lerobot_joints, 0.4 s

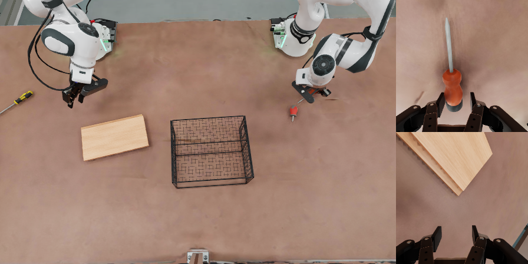R joints 33 -16 -19 -168 -81 142 29, 361 -514 114, 40 -46 -79, 72 -39 58, 55. L joints -17 2 15 -164 37 142 20, 257 583 27, -28 36 -89, -82 -57 3, 47. Camera 858 30 1040, -36 -1 -93, 1 100 -2
{"right_j1.pos": 33.2, "right_j2.pos": -15.7, "right_j3.pos": -19.1, "right_j4.pos": -167.8, "right_j5.pos": -80.9, "right_j6.pos": 141.8, "right_j7.pos": 28.9, "right_grip.pos": 62, "left_j1.pos": -16.8, "left_j2.pos": 1.6, "left_j3.pos": 15.2, "left_j4.pos": -164.1, "left_j5.pos": 36.7, "left_j6.pos": 142.4, "left_j7.pos": 20.2, "left_grip.pos": 53}

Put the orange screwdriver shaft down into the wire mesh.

{"right_j1.pos": 28.2, "right_j2.pos": -13.6, "right_j3.pos": -26.9, "right_j4.pos": -165.6, "right_j5.pos": -67.8, "right_j6.pos": 144.1, "right_j7.pos": 23.8, "right_grip.pos": 62, "left_j1.pos": -16.9, "left_j2.pos": 3.9, "left_j3.pos": 15.5, "left_j4.pos": -163.1, "left_j5.pos": 39.3, "left_j6.pos": 143.5, "left_j7.pos": 17.4, "left_grip.pos": 1}
